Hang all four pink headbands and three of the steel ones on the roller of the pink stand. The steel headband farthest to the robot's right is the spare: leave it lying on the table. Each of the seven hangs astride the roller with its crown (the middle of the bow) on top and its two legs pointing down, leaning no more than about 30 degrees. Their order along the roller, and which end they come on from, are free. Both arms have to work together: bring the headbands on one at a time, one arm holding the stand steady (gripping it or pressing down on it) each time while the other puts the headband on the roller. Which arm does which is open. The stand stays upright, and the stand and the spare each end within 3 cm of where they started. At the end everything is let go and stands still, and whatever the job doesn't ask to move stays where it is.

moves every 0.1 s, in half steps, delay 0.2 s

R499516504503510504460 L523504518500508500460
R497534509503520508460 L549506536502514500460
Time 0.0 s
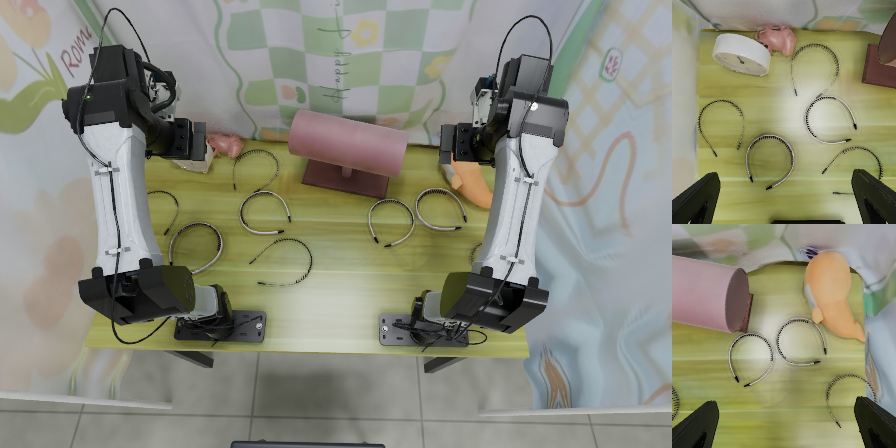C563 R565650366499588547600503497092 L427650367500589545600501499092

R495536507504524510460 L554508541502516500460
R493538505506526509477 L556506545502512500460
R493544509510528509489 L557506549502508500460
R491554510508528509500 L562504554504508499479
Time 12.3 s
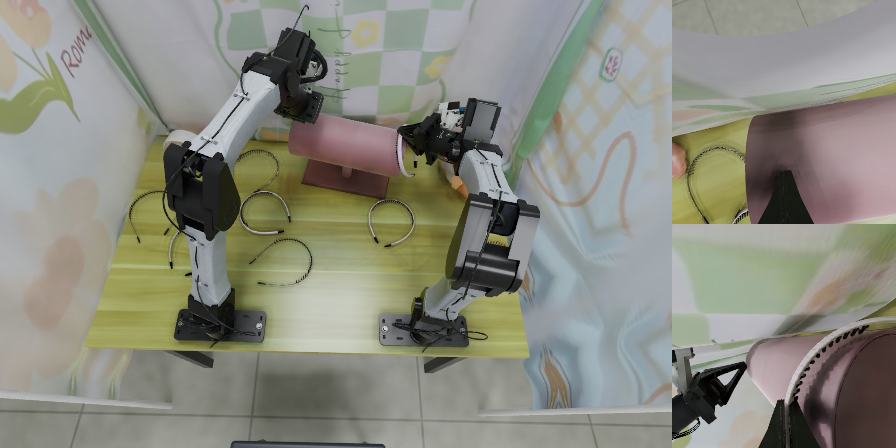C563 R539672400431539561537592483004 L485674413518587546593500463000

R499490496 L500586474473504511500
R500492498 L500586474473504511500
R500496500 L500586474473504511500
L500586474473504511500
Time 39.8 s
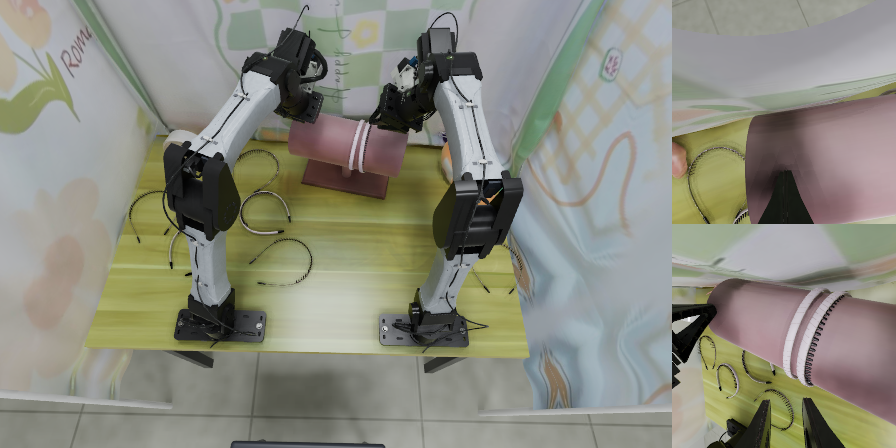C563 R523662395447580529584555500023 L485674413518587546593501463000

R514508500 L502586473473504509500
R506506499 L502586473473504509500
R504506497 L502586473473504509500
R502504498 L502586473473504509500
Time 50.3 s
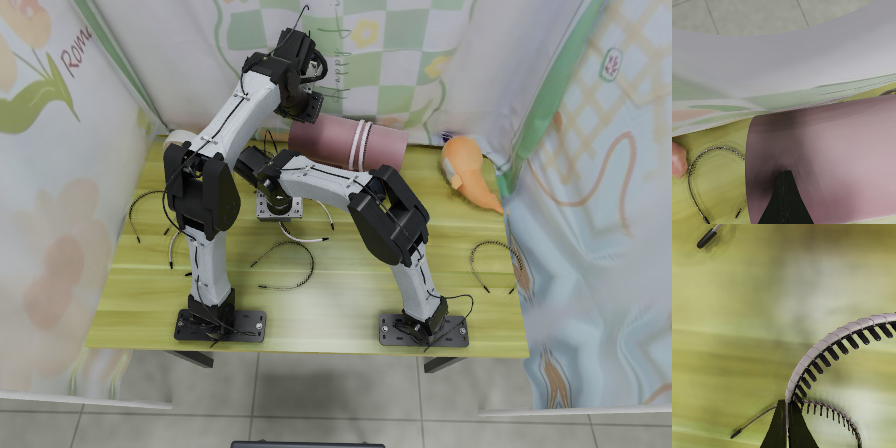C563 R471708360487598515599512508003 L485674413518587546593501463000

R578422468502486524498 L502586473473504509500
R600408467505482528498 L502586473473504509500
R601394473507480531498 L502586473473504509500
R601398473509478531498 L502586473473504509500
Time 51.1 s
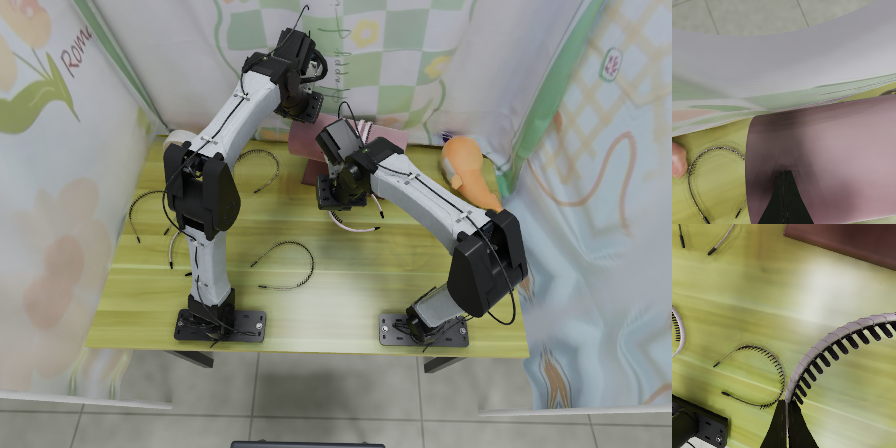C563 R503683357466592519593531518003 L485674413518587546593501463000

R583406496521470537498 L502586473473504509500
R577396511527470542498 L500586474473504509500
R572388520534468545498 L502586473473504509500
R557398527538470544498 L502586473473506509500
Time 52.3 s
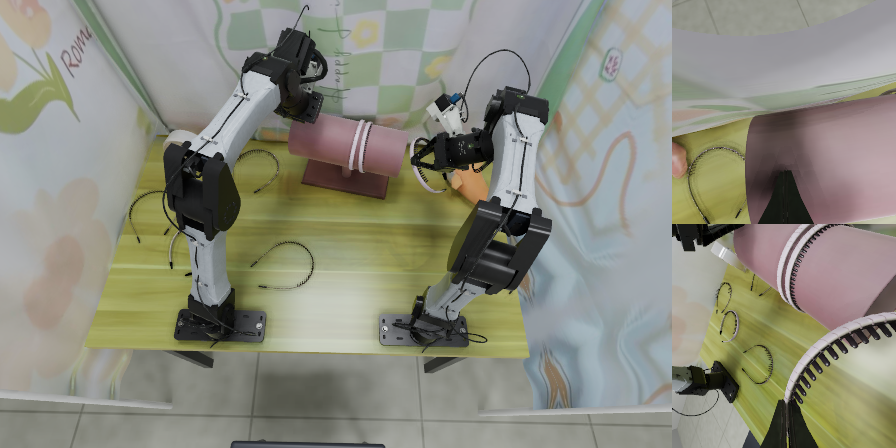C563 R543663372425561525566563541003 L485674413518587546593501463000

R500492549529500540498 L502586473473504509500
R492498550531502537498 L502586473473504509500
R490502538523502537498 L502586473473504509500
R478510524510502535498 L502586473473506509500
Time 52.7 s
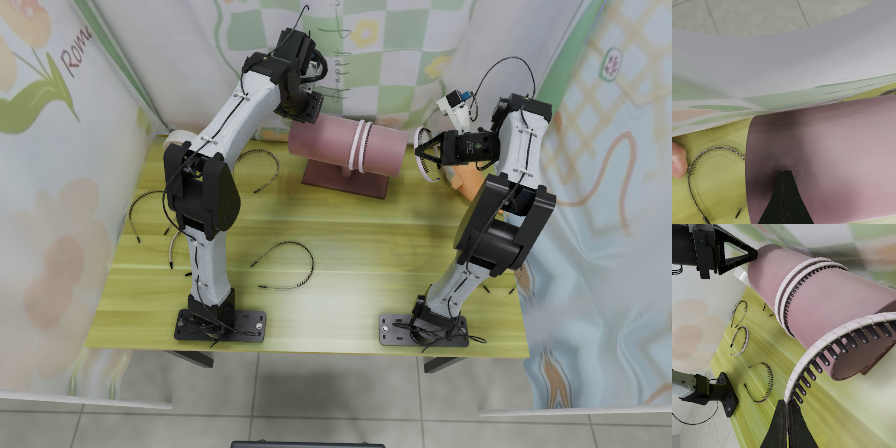C563 R545666381417546531555566551003 L485674413518587546593501463000

R471506519509502529498 L502586473473504509500
R466500512505504528498 L502586473473504509500
R464494502497502527498 L502586473473504509500
R464488492492500524498 L502586473473504509500
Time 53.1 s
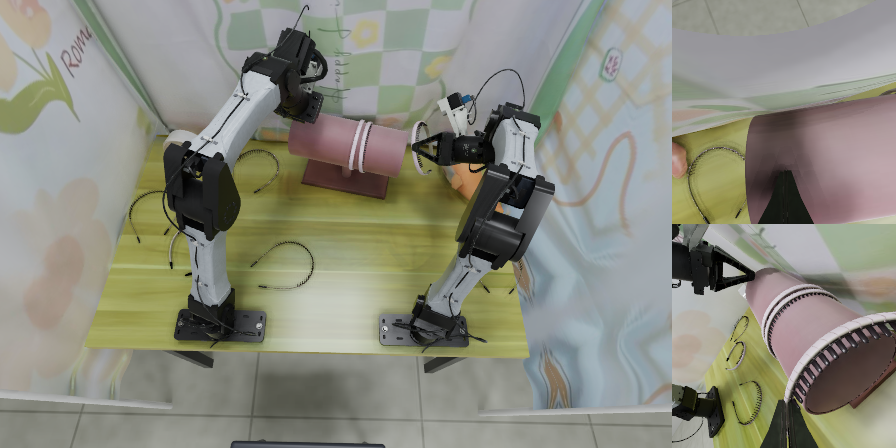C563 R545672388414536536551565556003 L485674413518587546593501463000

R466482490495500519498 L502586473473504509500
R466484490499500516498 L502586473473504509500
R465482486496500515498 L502586473473504509500
R467478483498500513498 L502586473473504509500
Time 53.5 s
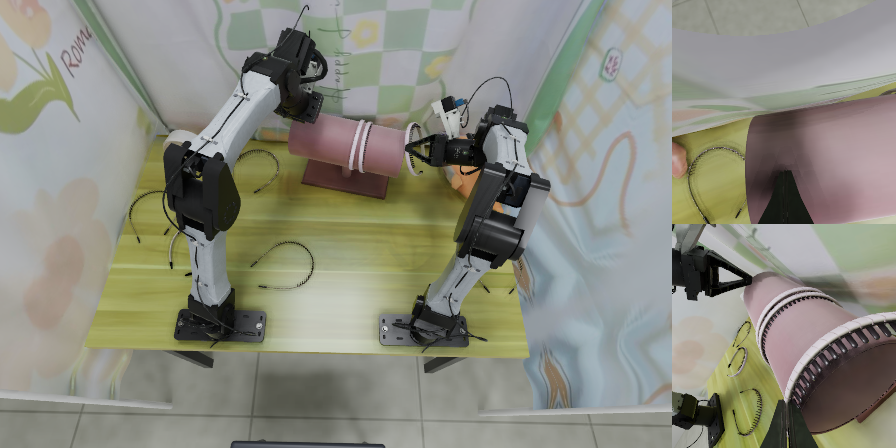C563 R542675389413533536548569554003 L485674413518587546593501463000

R467482483498498511498 L502586473473504509500
R463486484498496511498 L502586473473504509500
R467486483497496509498 L502586473473504509500
R477482484499496508498 L501586471473506509500
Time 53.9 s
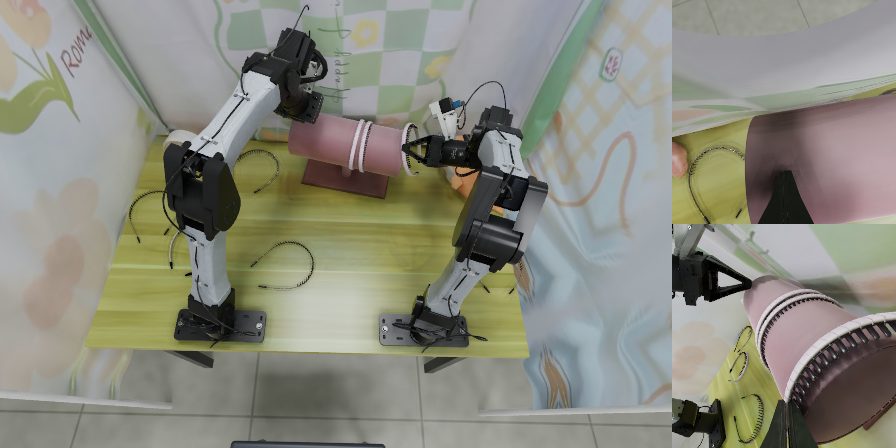C563 R540675389412531536547570553003 L485674413517587547593501463000

R483480483499498506498 L501586471473506509500
R485480484 L501586471473506509500
R485480484 L501586471473506509500
R485480484 L501586471473506509500
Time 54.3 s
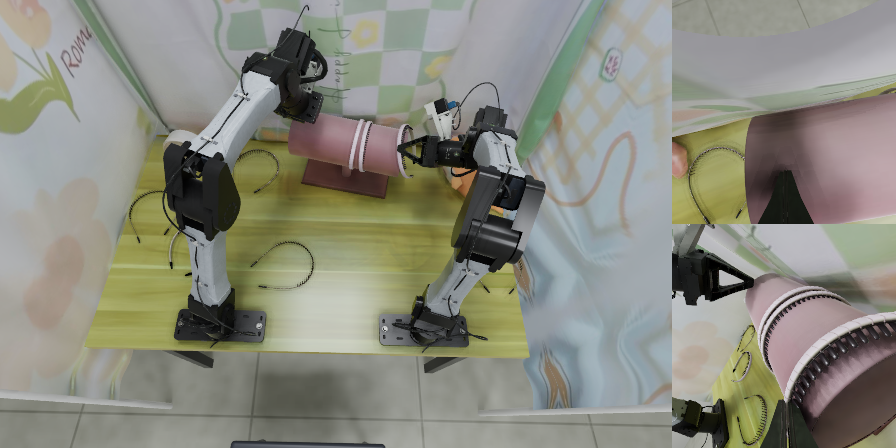C563 R538676390412531536546571553003 L485674413517587547593501463000

R487478486 L501586471473506509500
R492478491505498503498 L501586471473506509500
R495484495 L501586471473506509500
R495492497 L501586471473506509500
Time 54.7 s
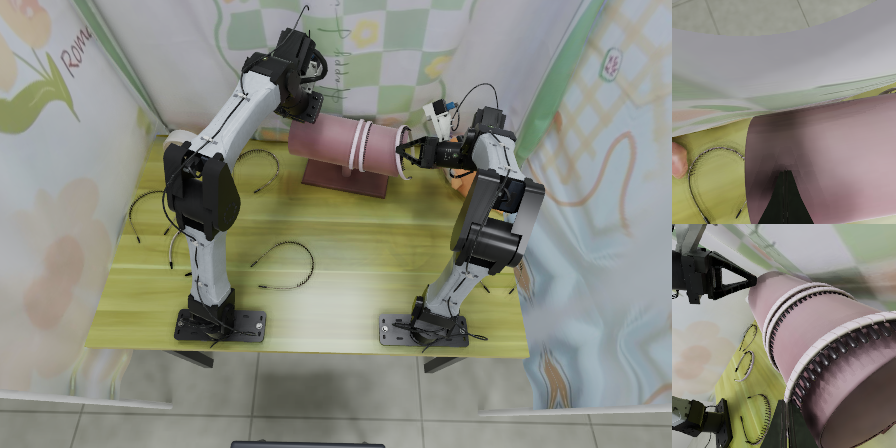C563 R537674388412531535546571553003 L485674413517587547593501463000

R497496496 L501586471473506509500
R498498498 L501586471473506509500
L501586471473506509500
L501586471473506509500
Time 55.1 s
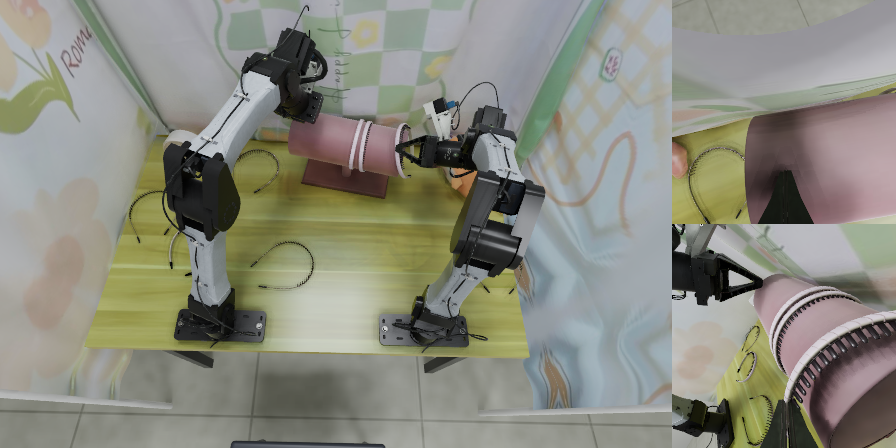C563 R537673388411529535545572553003 L485674413517587547593501463000

L501586471471506509500
R484500503498500500498 L501586471473506509500
R469500507496500501498 L502586473473506509500
R457498511489500504498 L501586471471506509500
R454498514481502507498 L501586471473506509500
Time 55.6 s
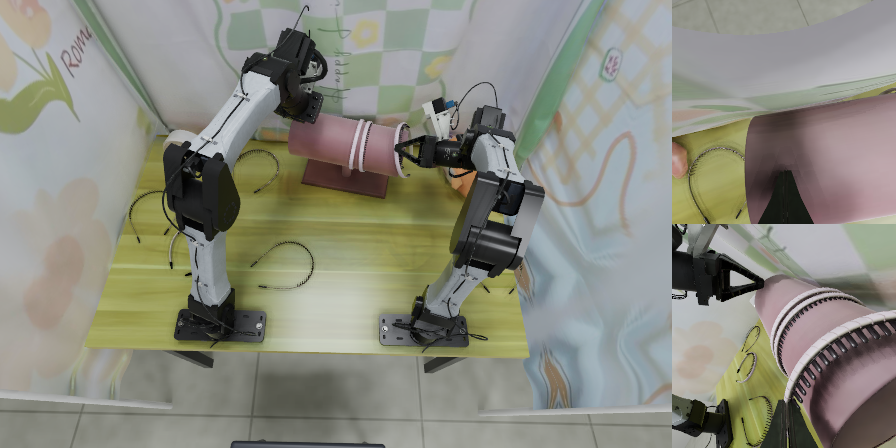C563 R535673388411529535545570556003 L485674413517587547593501463000

R456498518473502511498 L502586473473506509500
R461498521468504514498 L501586471471506509500
R479498518473504511498 L501586471471506509500
R492502514481504505498 L502586473473506509500
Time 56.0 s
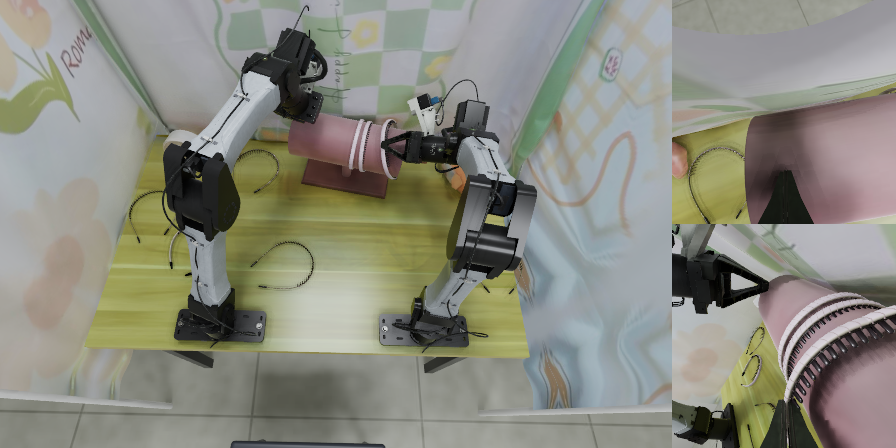C563 R527673390410528532542576551003 L485674413517587547593501463000

R502504514488504502514 L502586473473504509500
R502504514494504501513 L501586471473506509500
R503504516496502501509 L501586471471506509500
R504504513 L501586471471506509500
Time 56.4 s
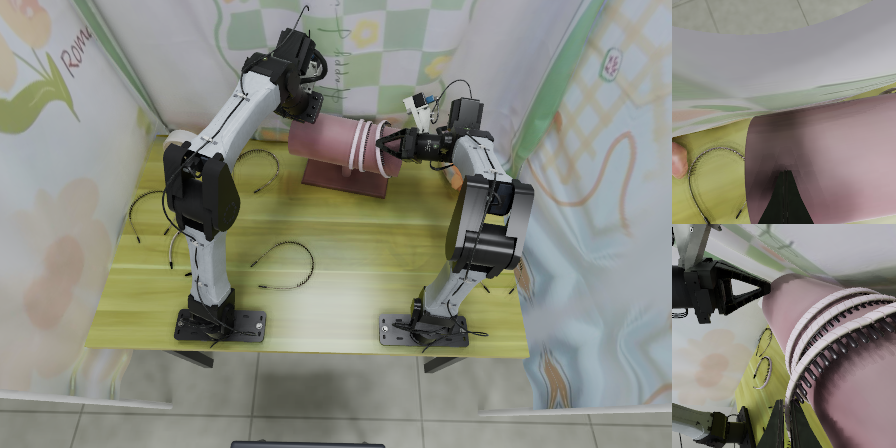C563 R526673390409528531540580544015 L485674413517587547593501463000

R504504513 L502586473473506509500
R504502511 L502584473473506509500
R499500508497508484508 L501586471471506509500
R497500507495514470508 L501586471473506509500
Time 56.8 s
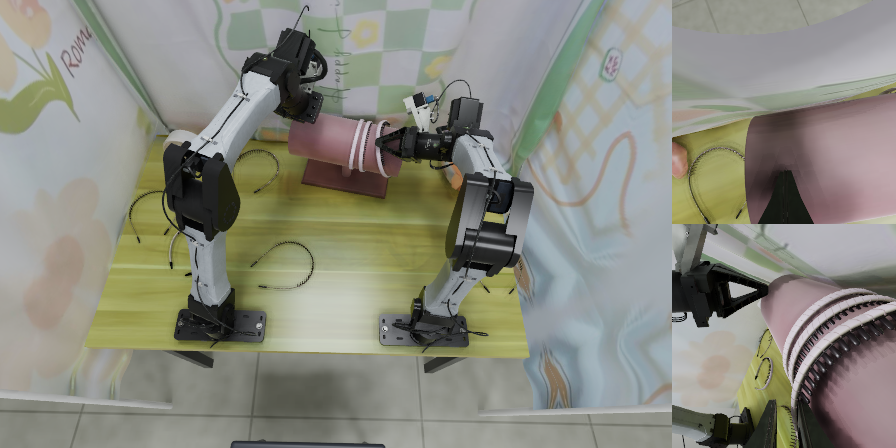C563 R526673392409528531540581543015 L485674413517587547593501463000

R495498505493520459500 L502586473473506509500
R501494506495524450500 L501586471471506509500
R505492505495526446500 L501586471473506509500
R509490507497526446500 L502586473473506509500
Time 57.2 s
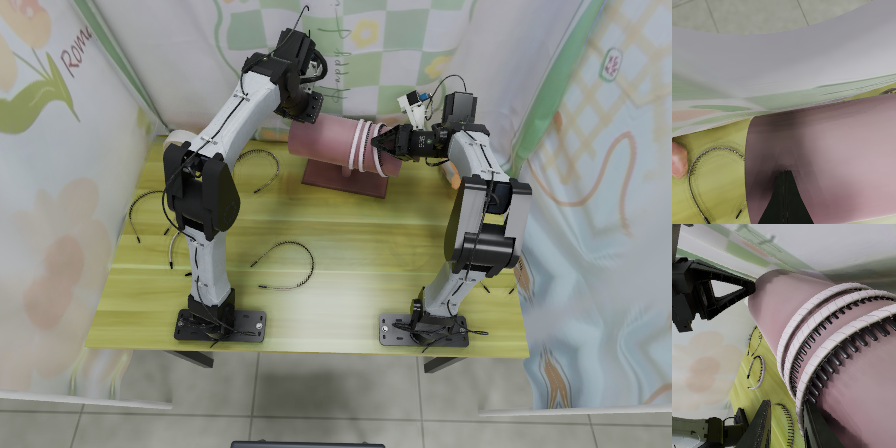C563 R523674391416543533553577535023 L485674413517587547593501463000

R511488506497526448500 L501586471471506509500
R513486506499528447500 L501586471471506509500
R523484504500524455500 L502586473473506509500
R533482502502522463500 L502586473473506509500
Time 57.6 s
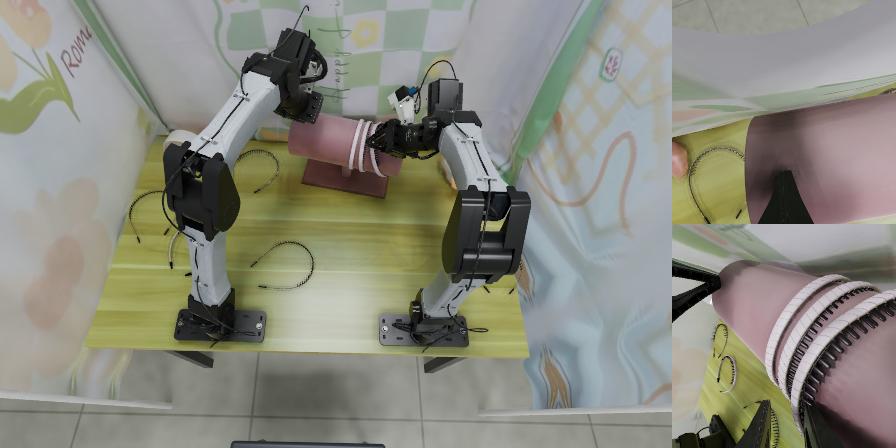C563 R522675391433565536574562525023 L485674413517587547593501463000

R546480498506516477500 L501586471473506509500
R552478495507510485500 L501586471471506509500
R547446488509506490500 L501586471471506509500
R542414487511504492500 L502586473473506509500
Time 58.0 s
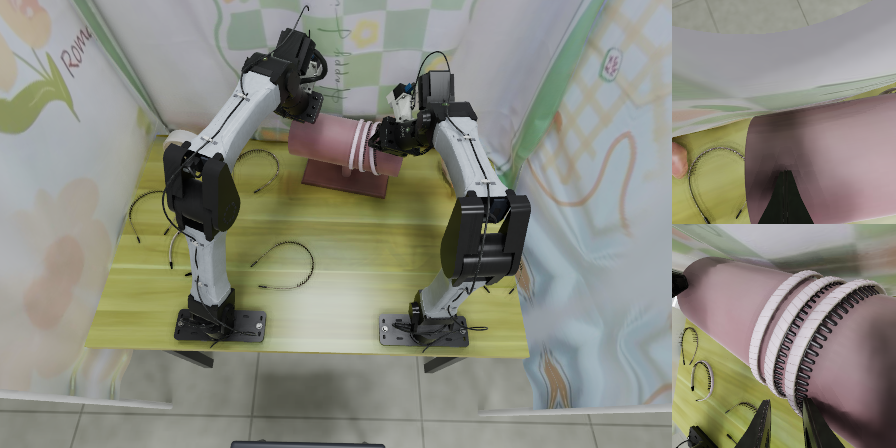C563 R525675390444574537583553518023 L485674413517587547593501463000

R530420495515502493500 L502586473473506509500
R522446500517502493500 L501586471473506509500
R518476499511502494500 L501586471471506509500
R518486497507502495500 L501586471471506509500
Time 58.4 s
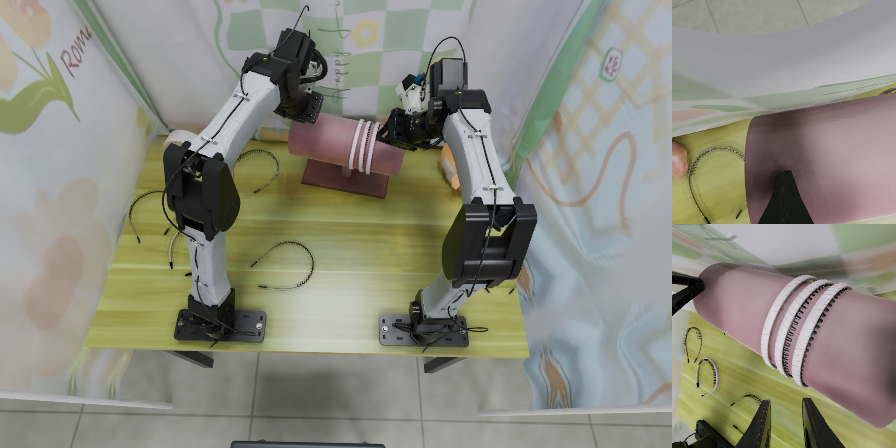C563 R528666389446574539584552518023 L485674413517587547593501463000

R520486497507502495500 L502584473473506509500
R518486497507502495500 L502584473473506509500
R516486497507502495500 L502586473473506509500
R510490498506500497500 L502586473473506509500
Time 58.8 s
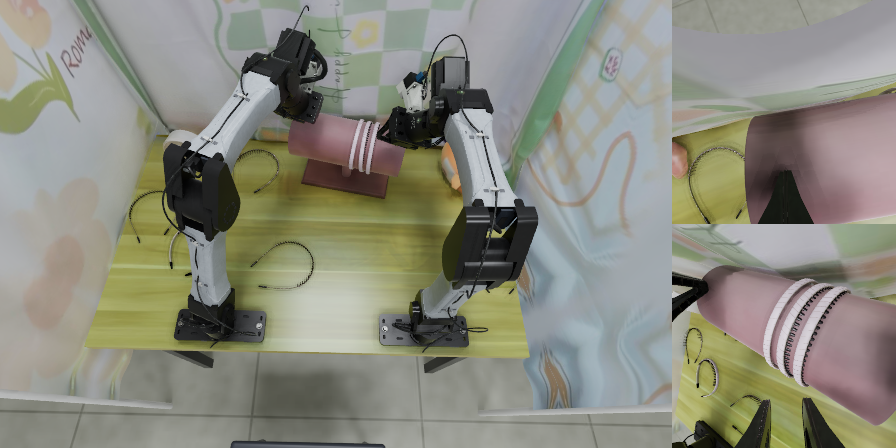C563 R529666389446575539584551518023 L485674413517587547593501463000

R506496499 L501586471471506509500
L501586471473506509500
L502586473473506509500
L501586471471506509500
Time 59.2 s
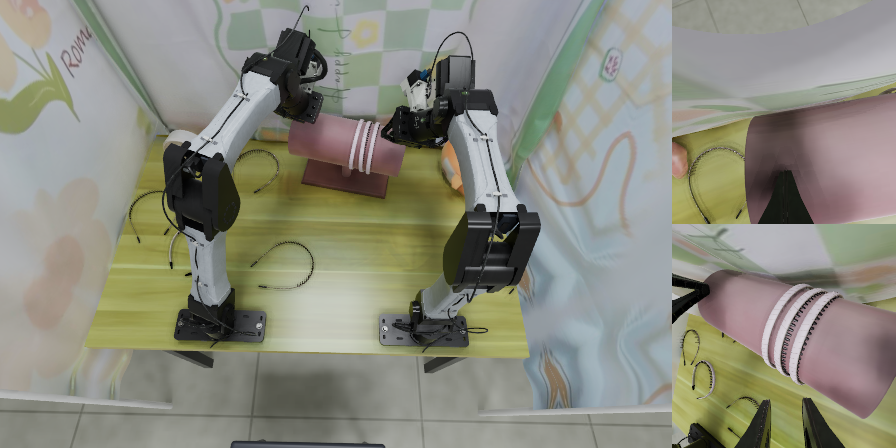C563 R530664389447574541585549520023 L485674413517587547593501463000

R505500503496502490477 L502556477481504505500
R509498505495502483477 L501526484490502502500
R510496512496500474495 L500498490498502500500
R515508526490500467500 L502474475501496496500
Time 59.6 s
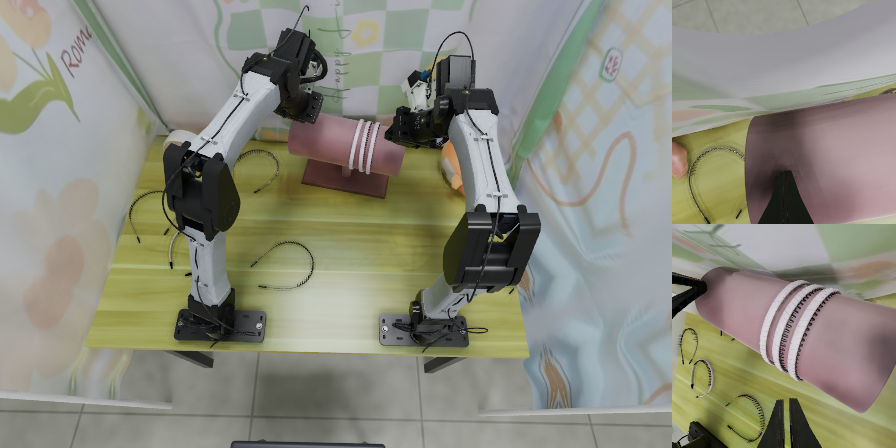C563 R531663388450576541587547518000 L485674413517587547593501463000

R512522536485498460500 L501450459505490491500
R513530542487500460500 L502456431502484487500
R514532544489500459500 L504464414502482486500
R512530536490500465500 L504474418502482486500
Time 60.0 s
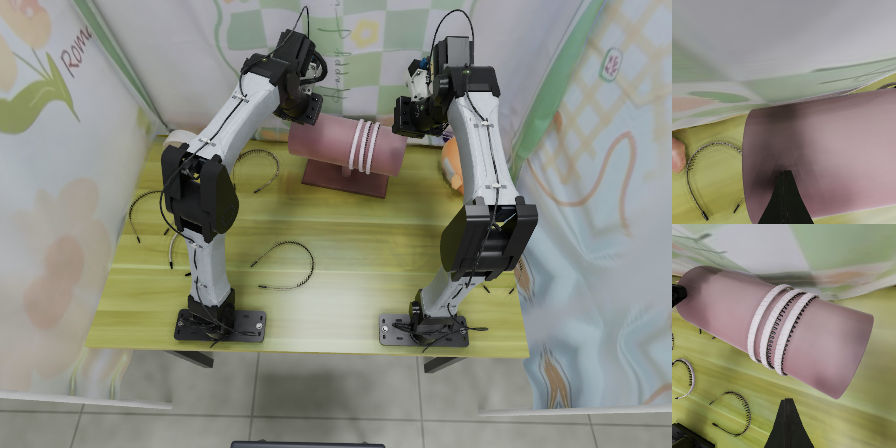C563 R534661391464586537593532516000 L485673408518587546594499466000

R510532535490500467500 L503488424502482487500
R509536531488500468500 L503504424502482489500
R505538530488498468500 L503510422503484491500
R502544526489498471500 L503512422503486491540
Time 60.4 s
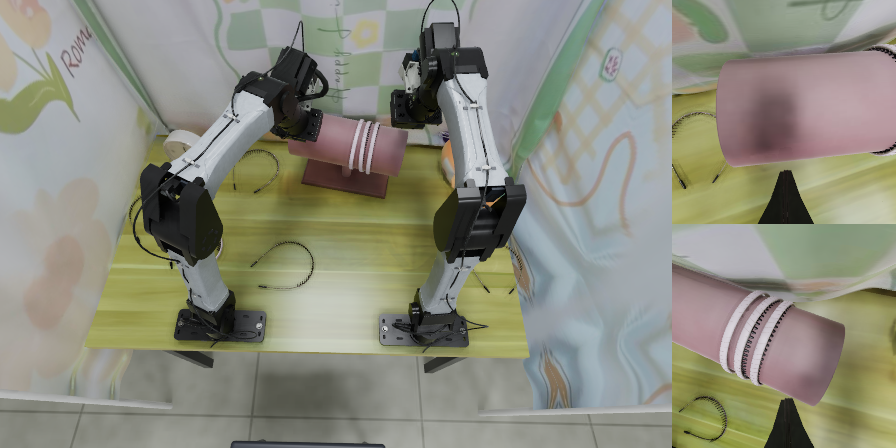C563 R537662395479592534598517514000 L486674394519587545596493472000

R501550520490498475500 L501512425505486491540
R501552516490500477500 L500516427505486493525
R498556511489500484500 L500520427505486493500
R495564507488500488500 L500524429505486493500
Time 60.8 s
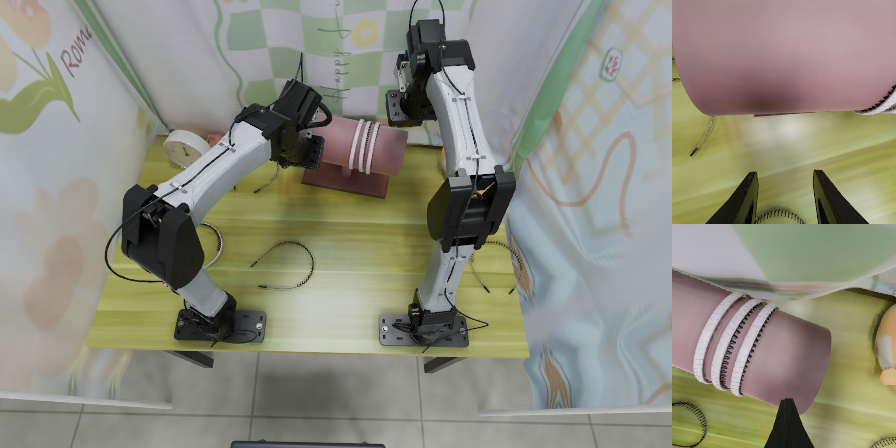C563 R538666398490594531599506514000 L487679380520588544597491476041

R492574503486498490500 L500526429503486493500
R489570498485498493500 L498512454505488495500
R489568494483498495500 L496514456505488493500
R489570494481498495500 L497520450507490493500
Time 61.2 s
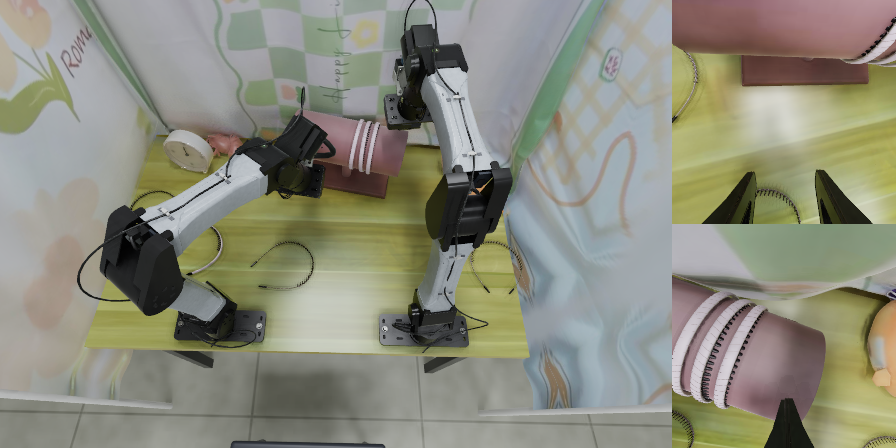C563 R539670398494595530599502514000 L488686368519588543597489479042

R490576491479498495500 L499532433505490495500
R489568494481498495500 L498516456505492495500
R488570492481498495500 L499518460505490495500
R490574490479498495500 L500526455507490493500
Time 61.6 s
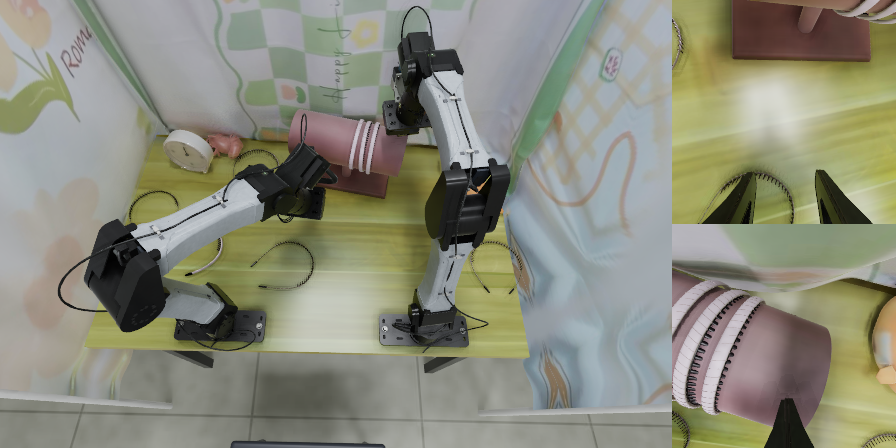C563 R539674398495596526599501514000 L488692358520588544597488481042

R490580488477498496500 L500536439505490493500
R490580488477498496500 L498540440505490493500
R490580488477498496500 L498540443507488493500
R490580488477498496500 L497538450507488493500
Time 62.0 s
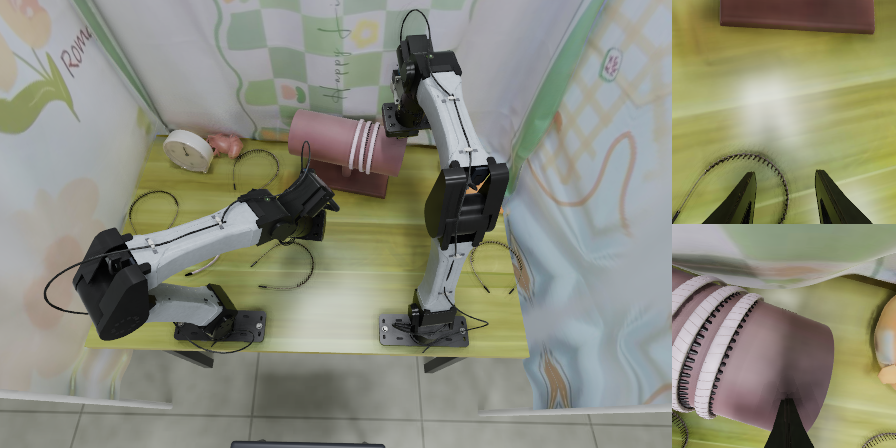C563 R539675397495597526599501514000 L489699348521587544597486481042

R490580488477498496500 L495524468507488493500
R490580488477498496500 L497518480509488492500
R490580488475498496500 L498516486509492492500
R490580488475498496500 L497518484507494493500
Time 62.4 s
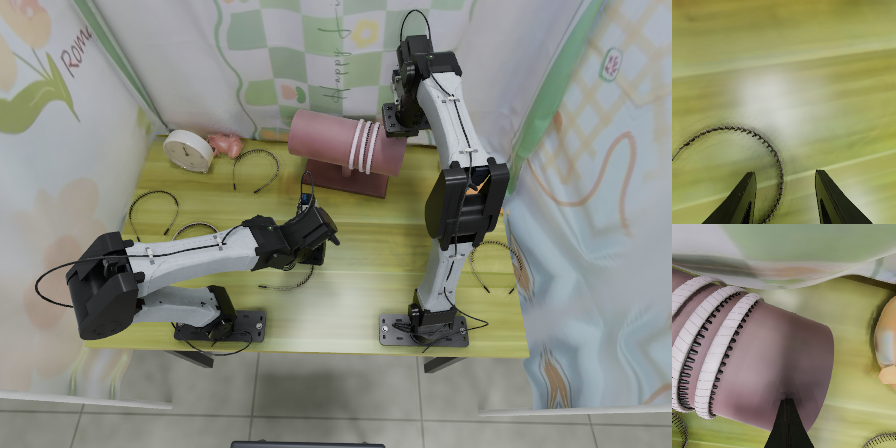C563 R539675397495596526599501514000 L490706340522586545597485483042

R490580488475498496500 L496516489507494495500
R490580488475498496500 L498510490507494495500
R490580488475498496500 L499506492507494495500
R490580488475498496500 L499506494507496495500
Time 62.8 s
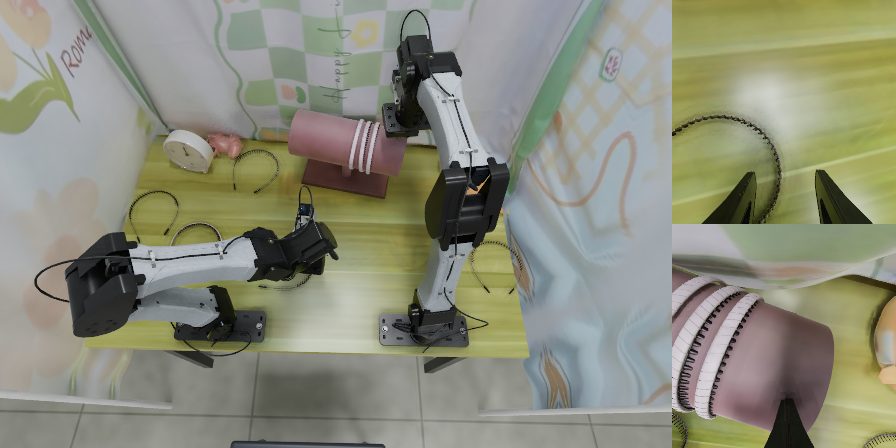C563 R539675397495596526599501514000 L489710337523586546597483483042

R490580488475498496500 L499504496507496495500
R490580488475498496500 L497506496505496495500
R490580488475498496500 L500502498505496495500
R490580488475498496500 L500498500505496495500
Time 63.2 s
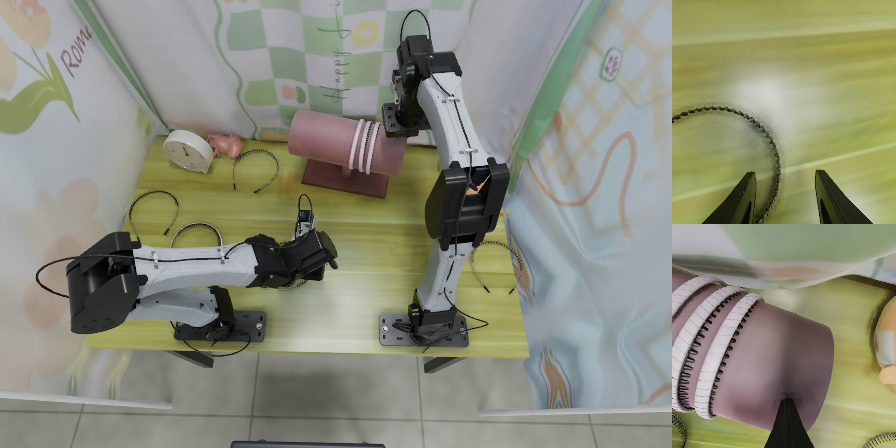C563 R539675397495596526599501514000 L489713335523585547597483483042

R490580488475498496500 L500494502506496497500
R490580488475498496500 L499494504506496497500
R490580488475498496500 L499494504506498497500
R490580488477498496500 L499494504506498497500
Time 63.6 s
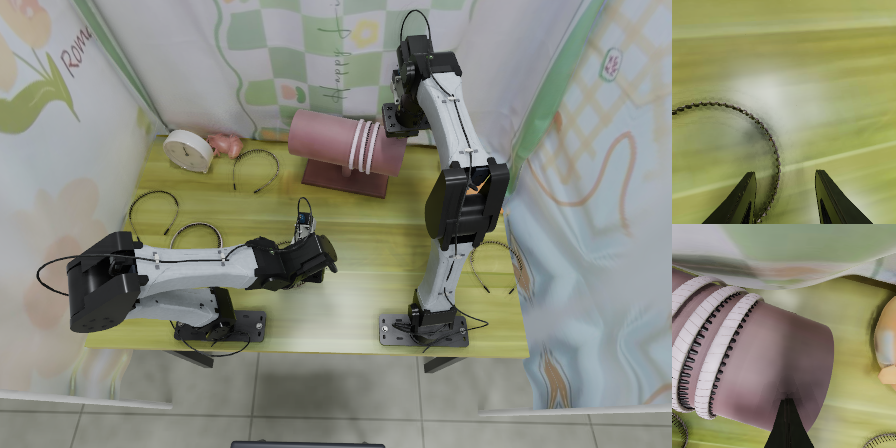C563 R539675397495596526599501514000 L489713335524585547597482484042

R490580488475498496500 L499494504506498497500
R490580488475498496500 L501494504
R490580488475498496500 L500496502
R490580488475498496500
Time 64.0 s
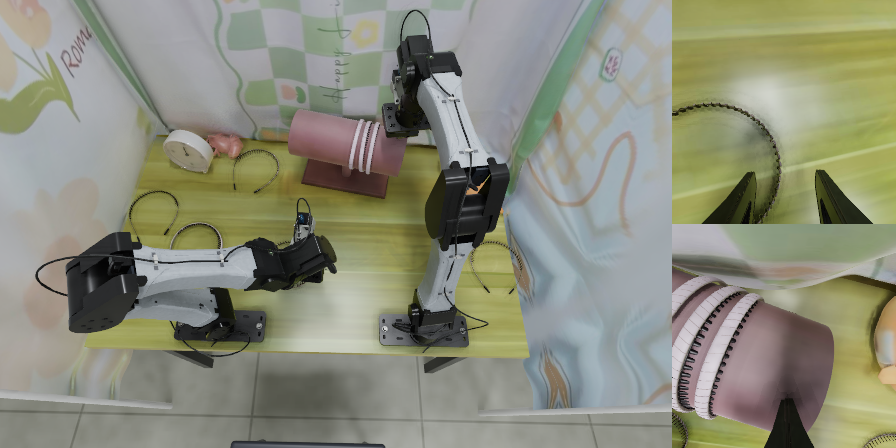C563 R539675397495596526599501514000 L489713335524584549597482484042

R490580488475498496500
R490580488475498496500
R490580488475498496500
R490580488475498496500 L505518503496500511500
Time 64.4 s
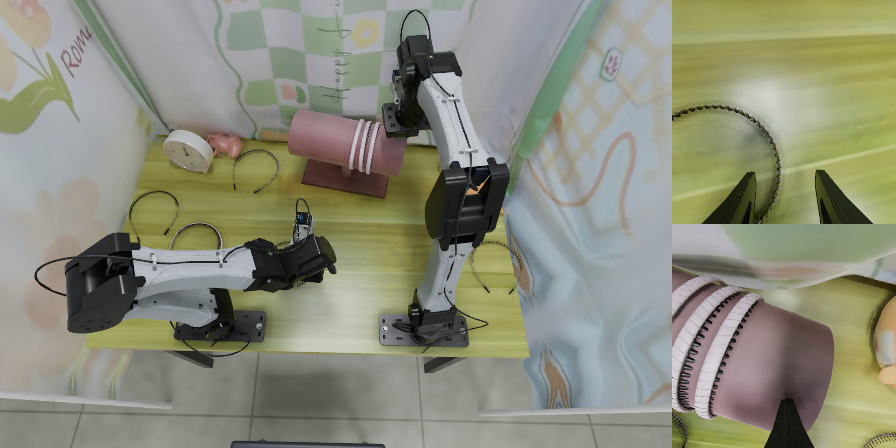C563 R539675397495596526599501514000 L489713335524583550597481484042

R490580488475498496500 L509534505491498520500
R490580488475498496500 L511536504490498522500
R490580488475498496500 L517522507493498515500
R490580488475498496500 L520512509496498511500
R490580488475498496500 L515514506496498511500
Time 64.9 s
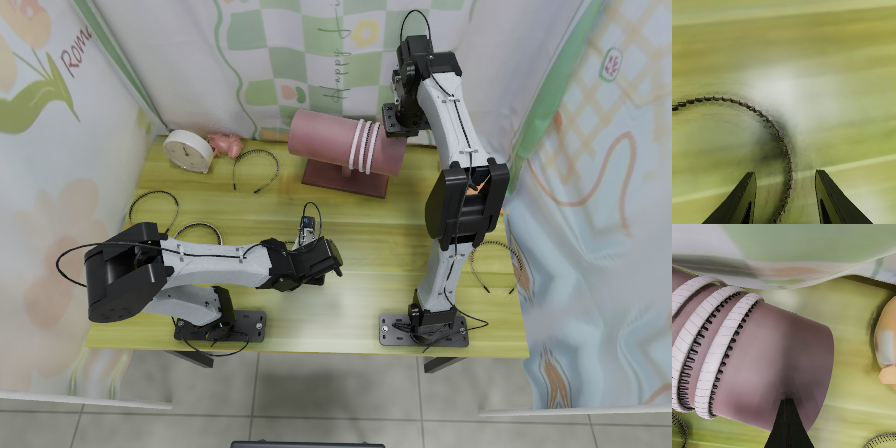C563 R539675397495596526599501514000 L489719335514588546599492485042

R490580488475498496500 L513508506497500507500
R490580488475498496500 L513506506497500505500
R490580488475498496500 L515506506497500507500
R490580488475498496500 L515508506497500507500
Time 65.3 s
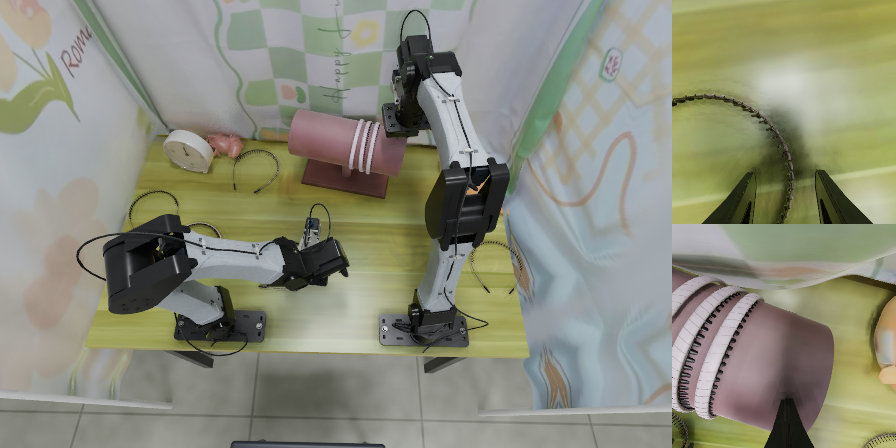C563 R539675397495596526599501514000 L488722335508589544599498486042

R490580488475498496500 L515506507
R490580488475498496500 L515506506
R490580488475498496500 L515504506
R490580488475498496500 L513504504
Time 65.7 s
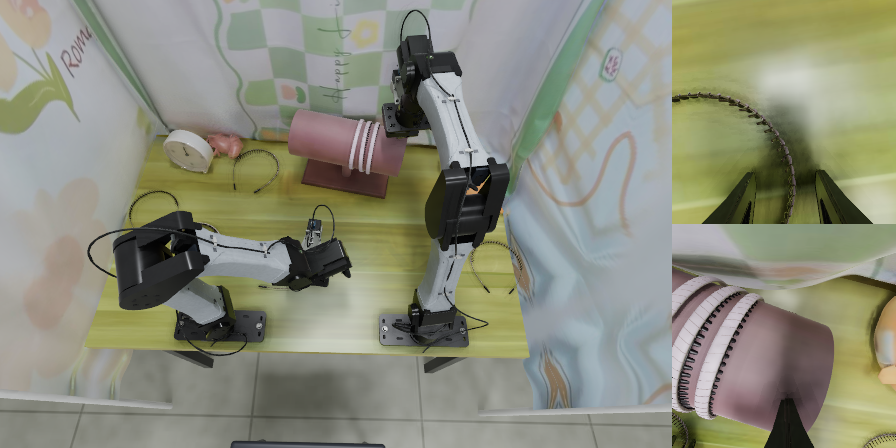C563 R539675397495596526599501514000 L489724335506590543599500486042

R490580488475498496500 L511504502
R490580488475498496500 L510504500
R490580488475498496500 L508504501
R490580488475498496500 L508504499
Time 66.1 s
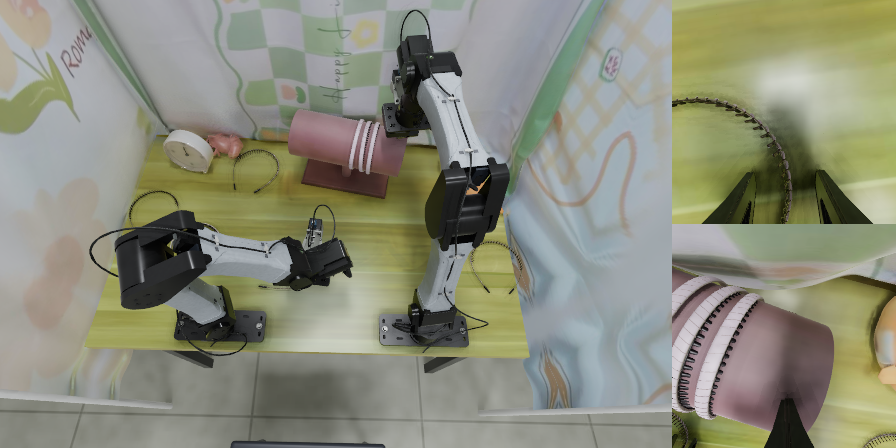C563 R539675397495596526599501514000 L489724336506589544599500486042

R490580488475498496500 L506504497
R490580488475498496500 L504504497
R490580488475498496500 L504504497
R490580488475498496500 L501504496
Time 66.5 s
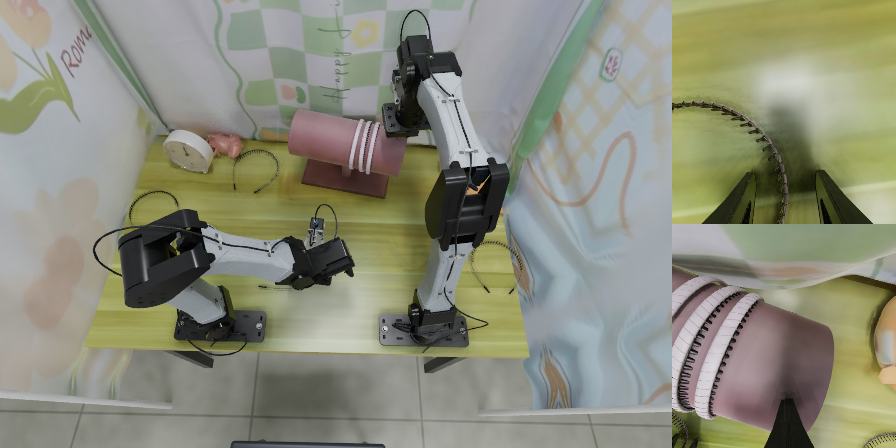C563 R539675397495596526599501514000 L490724336506589545599500486042

R490580488475498496500 L501504496
R490580488475498496500 L501504496494500501460
R490580488475498496500 L501504496494500501460
R490580488475498496500 L499504496496502503483
R490580488475498496500 L499502496
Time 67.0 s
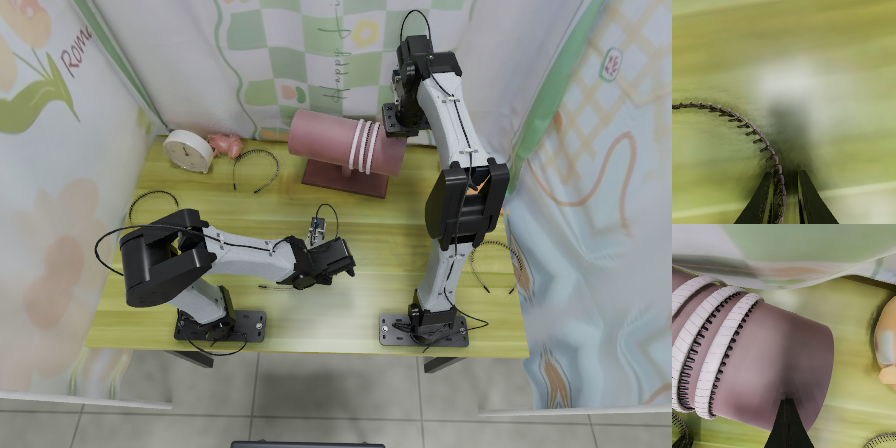C563 R539675397495596526599501514000 L490724337505589544599501486002

R490580488475498496500 L499502496
R490580488475498496500 L499502496
R490580488475498496500 L499468496504500485500
R490580488475498496500 L501436496509500470500
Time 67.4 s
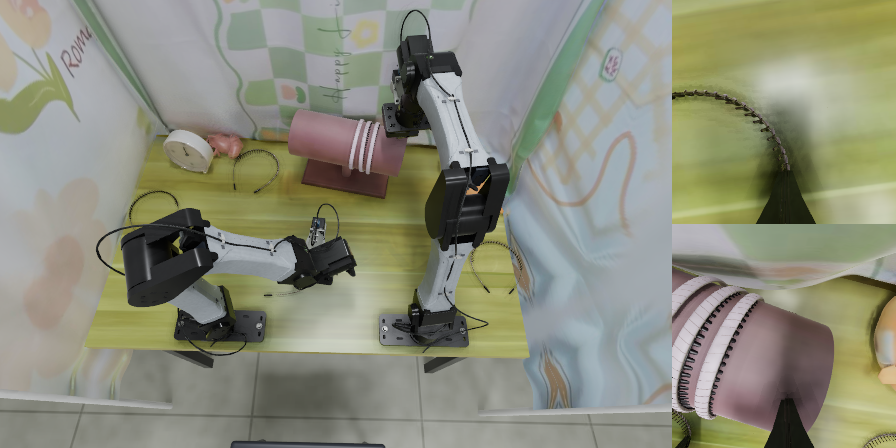C563 R539675397495596526599501514000 L491724337505590544599501486001

R490580488475498496500 L491404518502500465500
R490580488475498496500 L478394538493498471500
R490580488475498496500 L468400562489504473500
R490580488475498496500 L477396577490512467500
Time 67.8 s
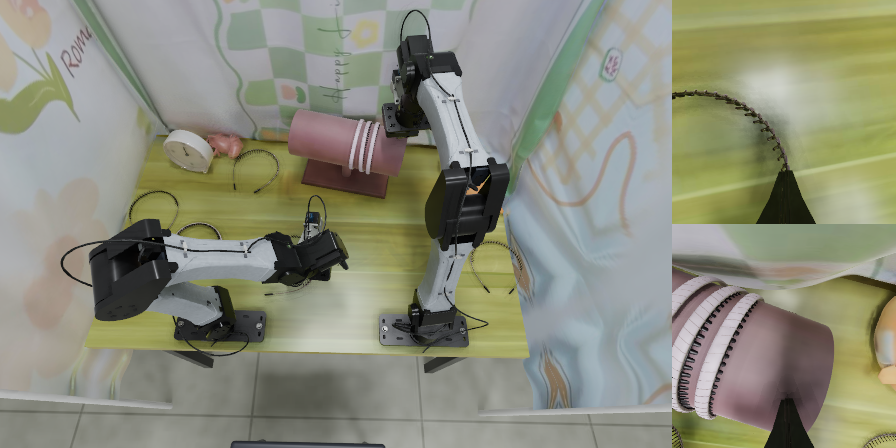C563 R539675397495596526599501514000 L488713338516590541599487490001

R490580488475498496500 L474400584496520466500
R490580488475498496500 L471406582498526466500
R490580488475498496500 L473408582500530465500
R490580488475498496500 L476410583504532463500
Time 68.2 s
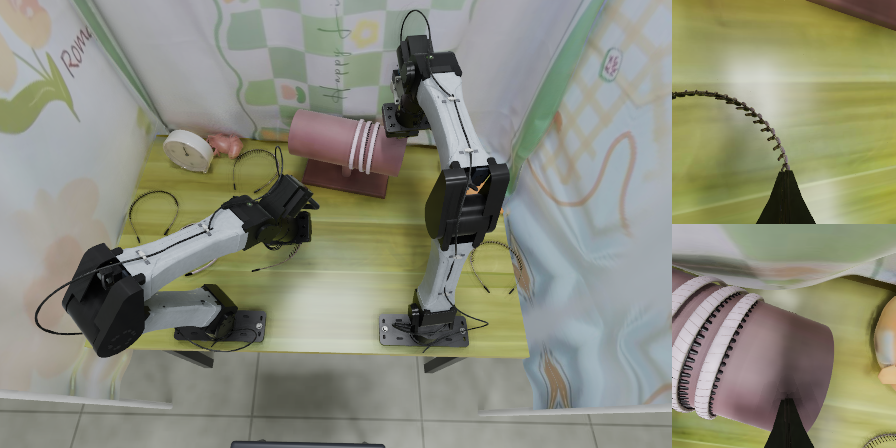C563 R539675397495596526599501514000 L480700353529589536595470496001

R490580488475498496500 L478414587505532461500
R490580488475498496500 L478416587507532460500
R490580488475498496500 L486420582511532460500
R490580488475498496500 L490426573514530463500
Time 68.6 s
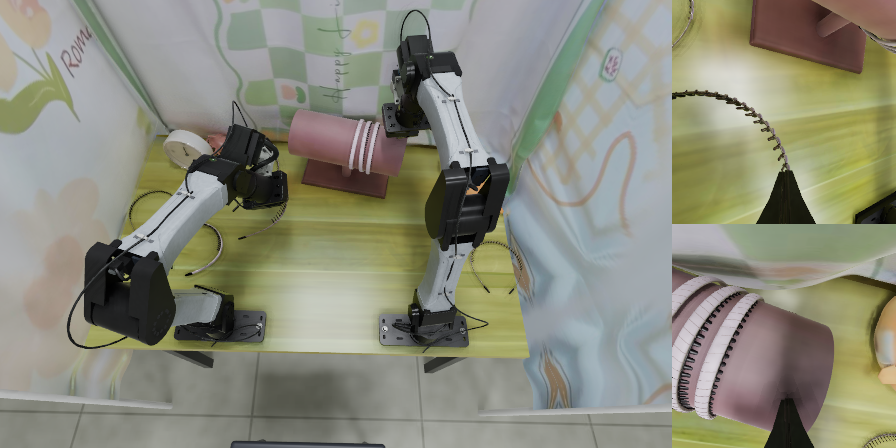C563 R539675397495596526599501514000 L473689369547583530588453493001

R490580488475498496500 L492432562514526465500
R490580488475498496500 L493432564518524464500
R490580488475498496500 L491432568520522464500
R490580488475498496500 L492438562519520466500
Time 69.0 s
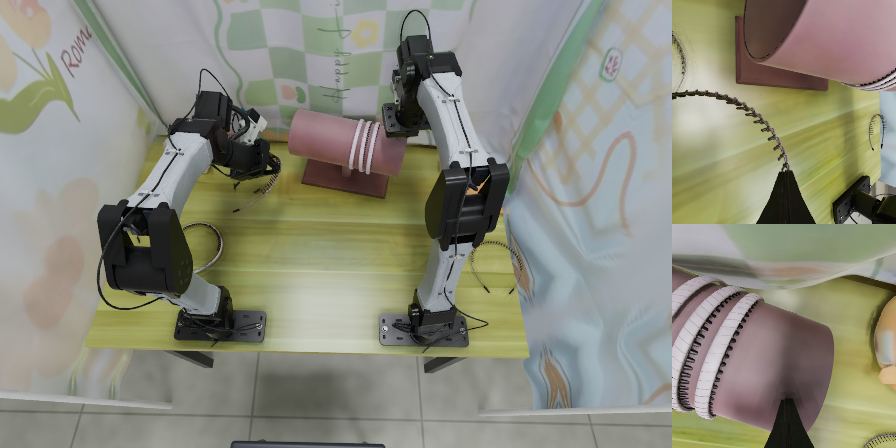C563 R539675397495596526599501514000 L469681381564572526577437486001

R490580488475498496500 L495438564520522464500
R490580488475498496500 L495436568522522462500
R490580488475498496500 L499446553523518468500
R490580488475498496500 L505450550525518467500
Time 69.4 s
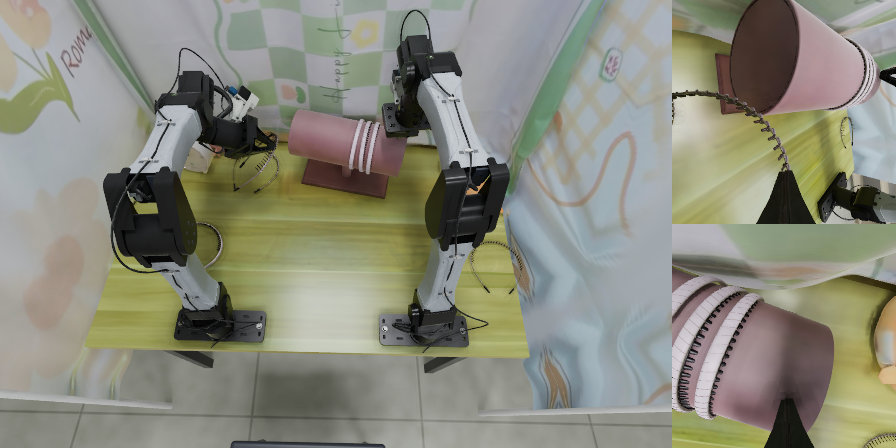C563 R539675397495596526599501514000 L467674393578559523563425478001

R490580488475498496500 L510448549528520463500
R490580488475498496500 L519450554531522458500
R490580488475498496500 L524458545533524458500
R490580488475498496500 L538462534536524459500
